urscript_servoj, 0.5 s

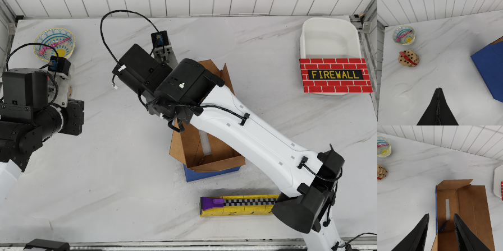R joints 54 123 133 -77 29 37, 350 36 234, 60 0 -80, 15 -98 12, 47. L joints -7 68 61 -43 2 2, 324 257 199, 62 -12 -77, -18 -98 1, 0. Camera -7 6 846, 40 0 -91, -1 -100 0
servoj([0.9402, 2.1393, 2.3136, -1.3354, 0.5054, 0.6396]) # right
rq_move(126) # right
servoj([-0.1181, 1.1866, 1.0640, -0.7523, 0.0432, 0.0350]) # left
rq_move(255) # left

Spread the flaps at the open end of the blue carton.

servoj([0.7078, 1.7528, 1.8379, -1.1748, 0.2678, 0.4641]) # right
rq_move(125) # right
